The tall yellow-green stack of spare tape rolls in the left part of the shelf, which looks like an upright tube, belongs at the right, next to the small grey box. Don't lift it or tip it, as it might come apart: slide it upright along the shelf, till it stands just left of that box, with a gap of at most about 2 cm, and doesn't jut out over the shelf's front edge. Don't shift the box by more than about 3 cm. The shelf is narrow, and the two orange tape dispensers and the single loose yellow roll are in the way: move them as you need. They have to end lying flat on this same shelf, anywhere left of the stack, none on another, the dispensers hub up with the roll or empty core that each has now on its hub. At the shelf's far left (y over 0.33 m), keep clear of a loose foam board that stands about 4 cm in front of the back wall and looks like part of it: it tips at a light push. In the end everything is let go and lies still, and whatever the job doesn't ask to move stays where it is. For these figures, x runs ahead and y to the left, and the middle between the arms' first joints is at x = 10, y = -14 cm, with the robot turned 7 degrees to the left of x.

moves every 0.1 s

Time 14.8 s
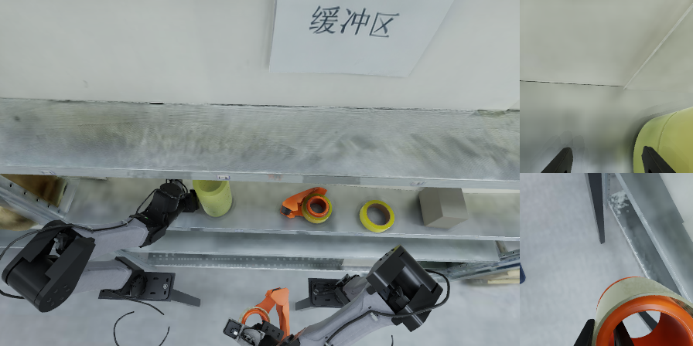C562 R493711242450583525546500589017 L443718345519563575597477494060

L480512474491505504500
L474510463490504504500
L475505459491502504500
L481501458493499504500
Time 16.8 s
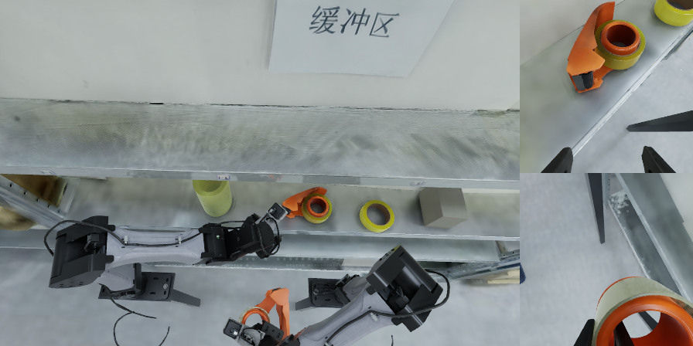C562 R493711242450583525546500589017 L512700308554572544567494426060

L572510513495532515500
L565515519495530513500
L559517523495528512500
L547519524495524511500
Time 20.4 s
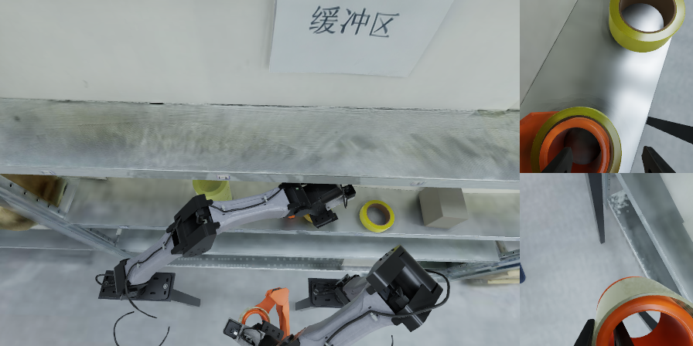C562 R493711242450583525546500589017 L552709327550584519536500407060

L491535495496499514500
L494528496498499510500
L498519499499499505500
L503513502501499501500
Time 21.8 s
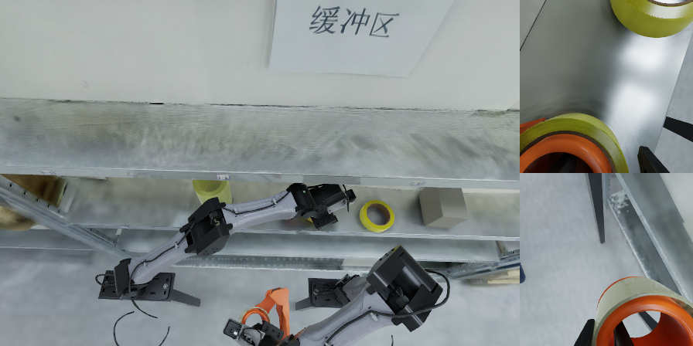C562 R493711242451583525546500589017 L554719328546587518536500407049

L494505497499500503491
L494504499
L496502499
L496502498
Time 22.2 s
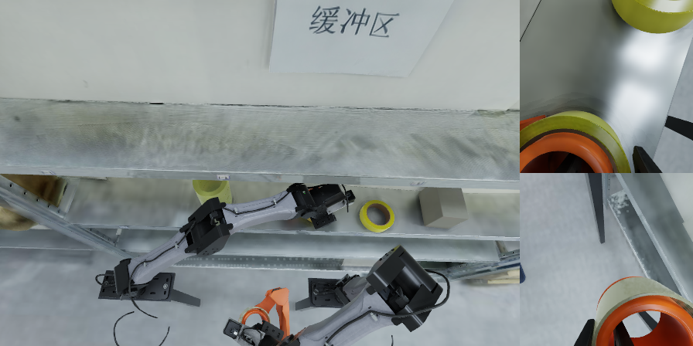C562 R493711242451583525546500589017 L553720328545588518536500407044

L496502498500499502460
L496502499500499502460
L495504499500500502465
L495507500500499502467
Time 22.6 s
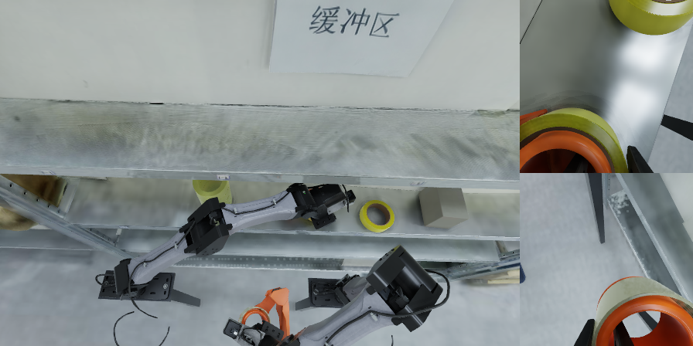C562 R493711242451583525546500589017 L553719327545587517536500407034

L491497498499499504467
L487486496497499507467
L488478497498499506490
L493472498499499503490
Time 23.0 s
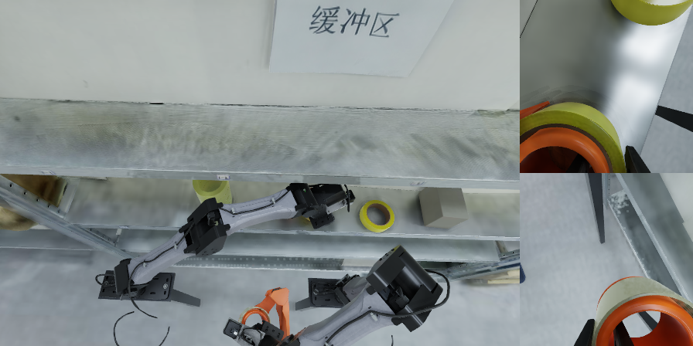C562 R493711242451583525546500589017 L550716326541590516536500407031

L503480502501500498470
L510484505502500495471
L512485506503500494471
L513485505503500494490
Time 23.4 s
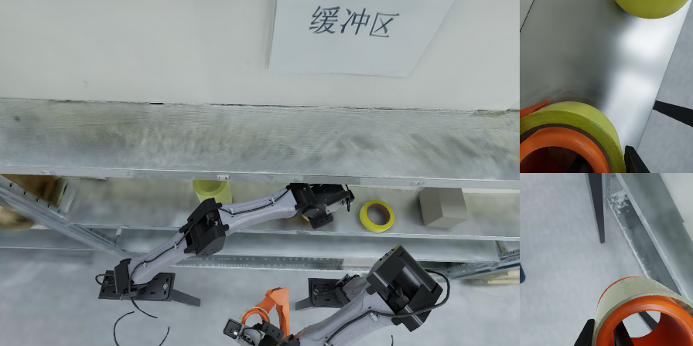C562 R493711242451583525546500589017 L549715325539591515536500407030

L513484505503500494490
L513484505503500494490
L512483506503500494490
L511484506503500494490
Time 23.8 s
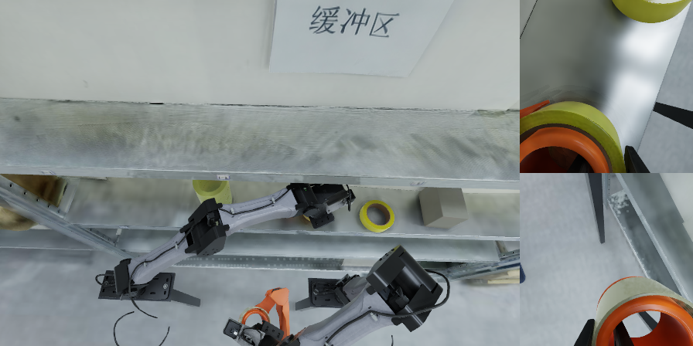C562 R493711242451583525546500589017 L550714326540590515536500407030

L510485505502500495490
L507490503502500496490
L505493502501500497490
L501498501
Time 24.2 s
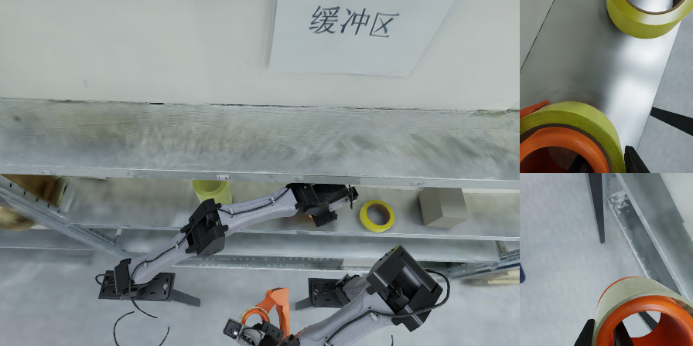C562 R493711242451583525546500589017 L552712327543589516536500407030

L501499501
L502499500
L501499500
L501499501
hold
L501497500
L501496500
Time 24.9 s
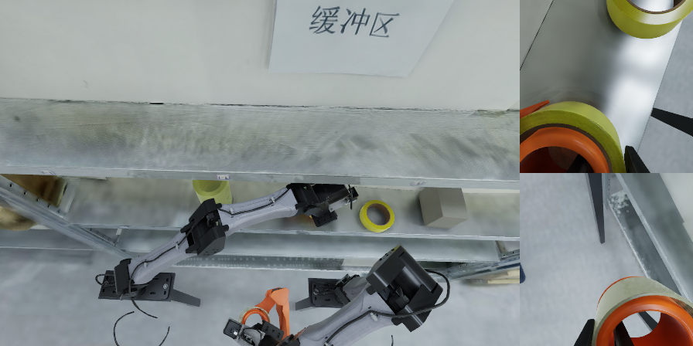C562 R493711242451583525546500589017 L552712327543589516536500407030

L501497500
L500497500
L500497500
L500489501502497496490
L501481502504495492490
L493477498504494492490
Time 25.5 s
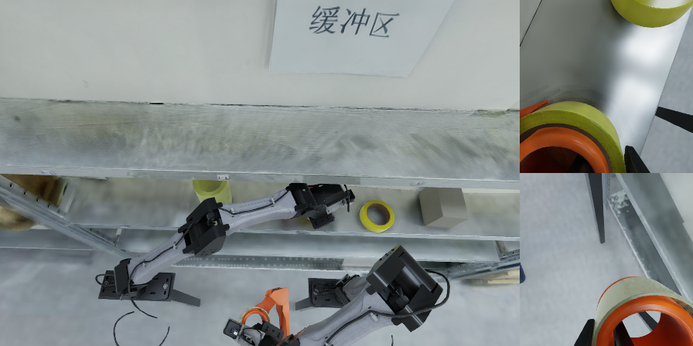C562 R493711242451583525546500589017 L550715326542589517537500407030

L491466498505493489490
L483468494505492490490
L477469490505491490490
L467470485504490490490
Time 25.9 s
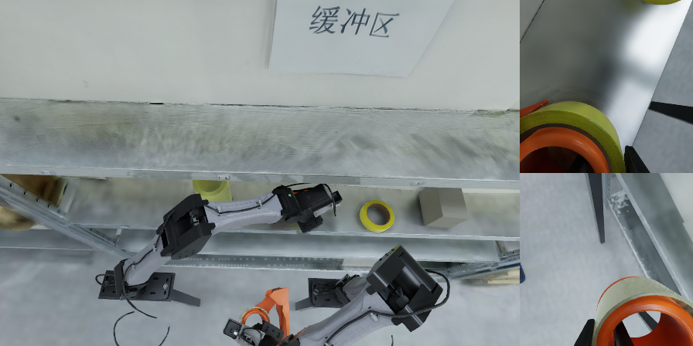C562 R493711242451583525546500589017 L539714323542588520542501409030

L460472481504489491490
L449476478503487492490
L444479477503486492490
L438484477503486494490
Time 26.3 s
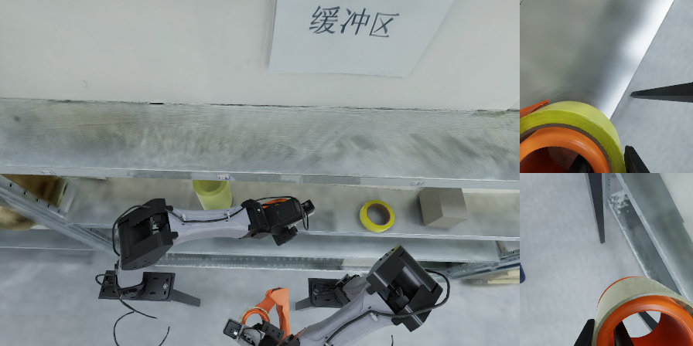C562 R493711242451583525546500589017 L518713313541588524550500414030

L435487478502486495490
L432490480502486497490
L429494480502486498490
L421499482501486502490
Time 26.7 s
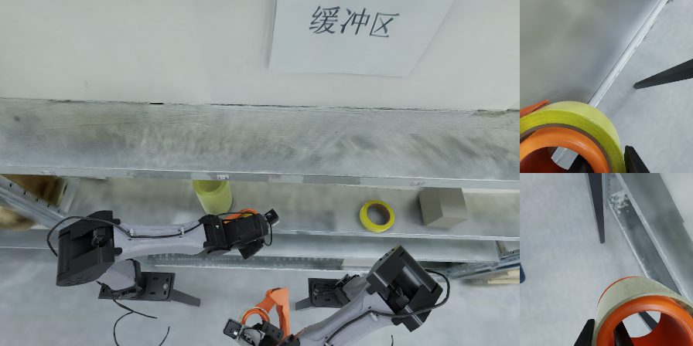C562 R493711242451583525546500589017 L493712305538588528559500419030

L413505484500486505490
L412507486500489507490
L409510487499492509490
L413511489497496509490
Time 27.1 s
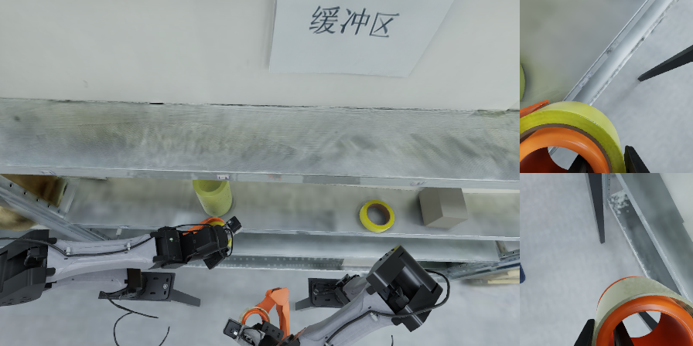C562 R493711242451583525546500589017 L468713299537588530565499424030

L415512492495498509490
L424511501495500507490
L432510505495502505490
L443506520498502503490
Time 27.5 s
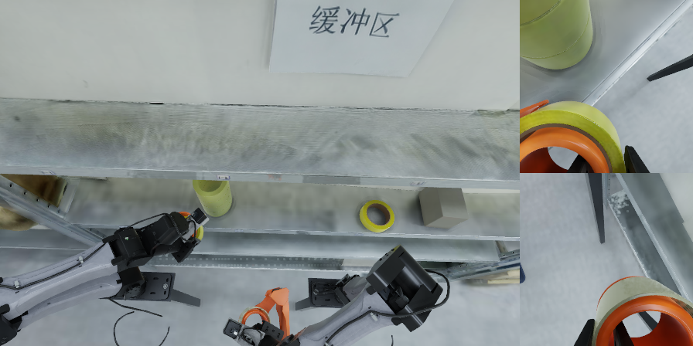C562 R493711242451583525546500589017 L446713306535587535573498432030

L454501529500504502490
L457496545503503501490
L458490558507502500490
L457487568508500499490
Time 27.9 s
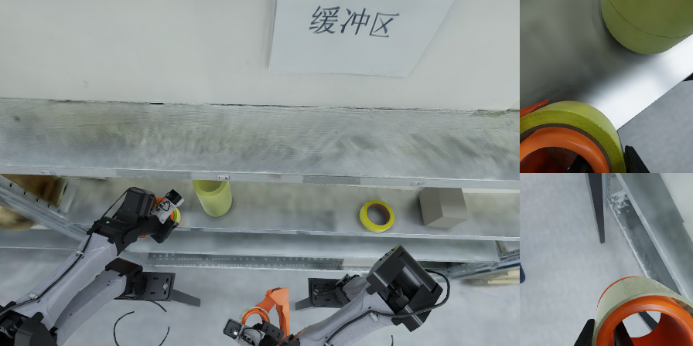C562 R493711242451583525546500589017 L427715320526589538582500443030

L457483576510499498490
L462485572510499498490
L466488565508498498490
L478494550507500498490
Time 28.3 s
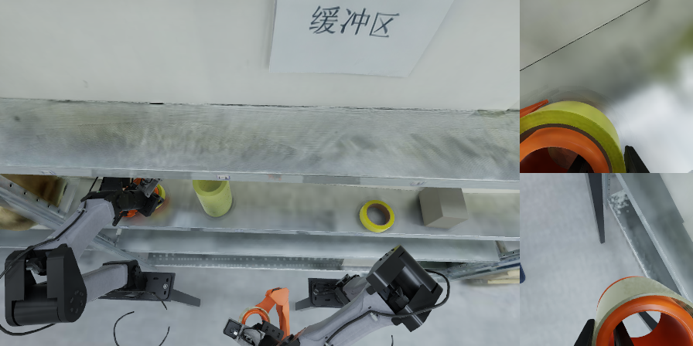C562 R493711242451583525546500589017 L413714339522588543587503451030

L484498538505500498490
L495507518502501497490
L501515504499501496490
L504513496496501496490
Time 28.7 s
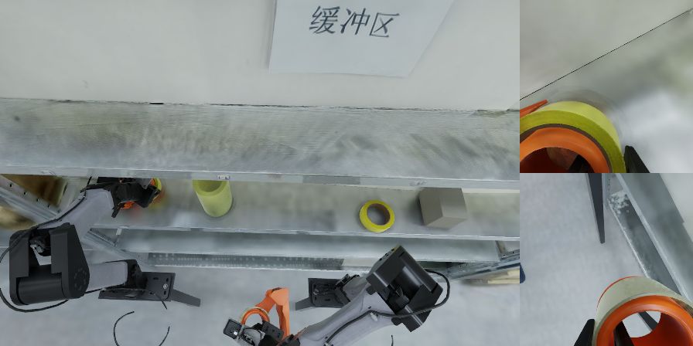C562 R493711242451583525546500589017 L409715346520586547588506452030

L505511491494500496490
L506511490493500495490
L506511490493500495490
L506511490493500495490
L506511490493500495490
L506511490493500496490
L506510490493500496490
L506510490494500496490
L506510490494500496490
L506510490494500496522
L506510490494500496522
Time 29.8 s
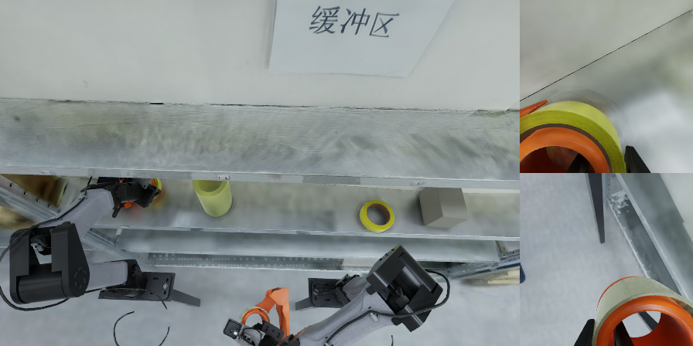C562 R493711242451583525546500589017 L410716346521587546588504452041

L506509490494500496520
L503504493496500498500
L501503493496500499500
L500503494497500499500
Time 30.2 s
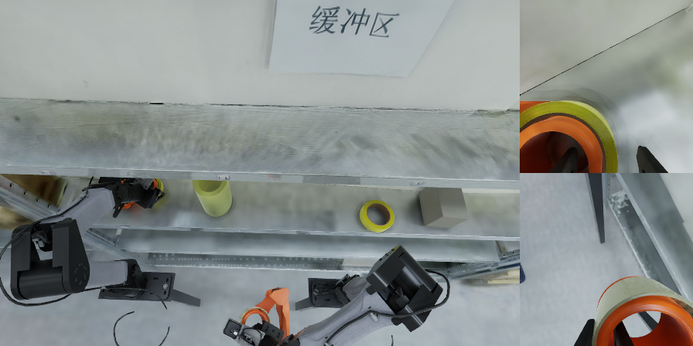C562 R493711242451583525546500589017 L411717345523587544587502451051

L500502494
L500503494
L499503495
L499502495
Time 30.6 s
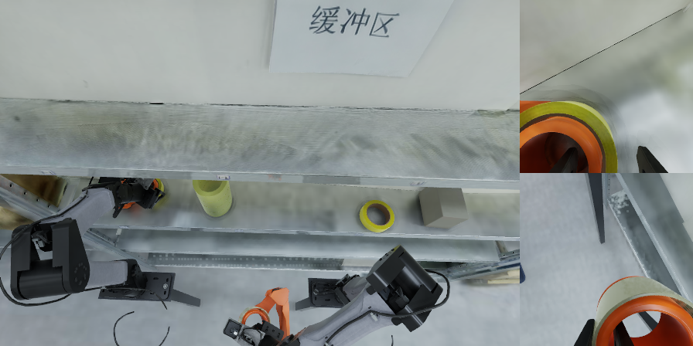C562 R493711242451583525546500589017 L411717345524587544587501451051

L499502495
L499502496
L498502497
L498501498
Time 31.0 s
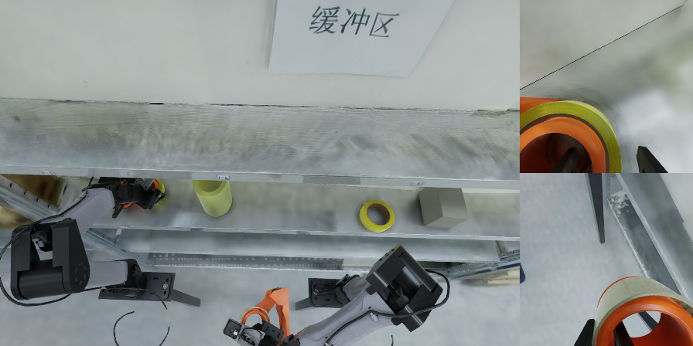C562 R493711242451583525546500589017 L411717344524587543587500451051

L498501498
L498501499
hold
hold
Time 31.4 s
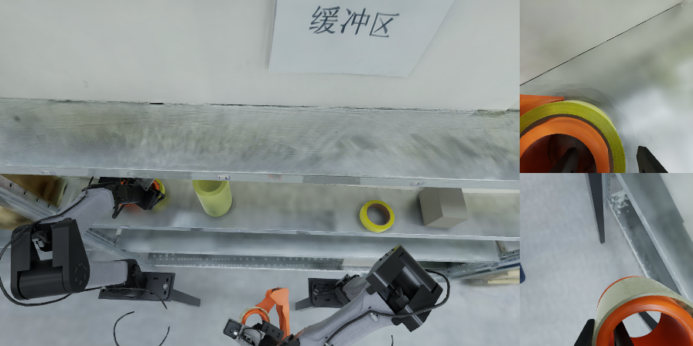C562 R493711242451583525546500589017 L411718343524587542587499451051

hold
hold
hold
hold
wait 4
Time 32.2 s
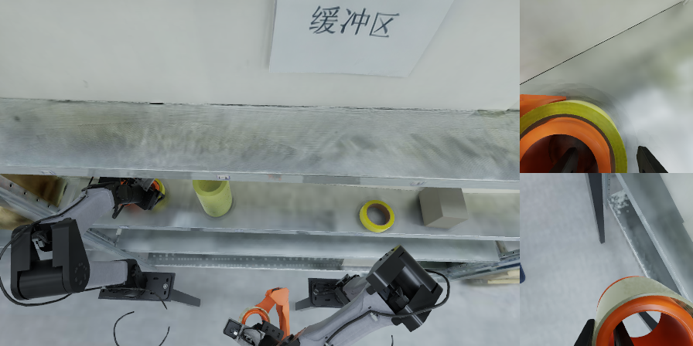C562 R493711242451583525546500589017 L411718343524588542587499452051

hold
L502489499502500498500
L504478497502501496500
L505469498504501495500
L507462503508502494500
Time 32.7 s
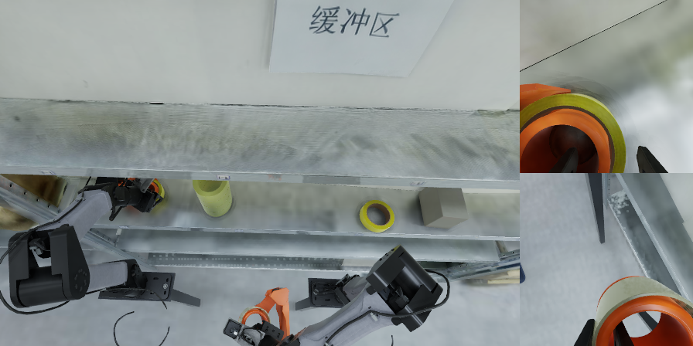C562 R493711242451583525546500589017 L410716340524589539588497453051

L508453512513499492500
L508445519518497489500
L507444528521491491500
L507446535522486494500
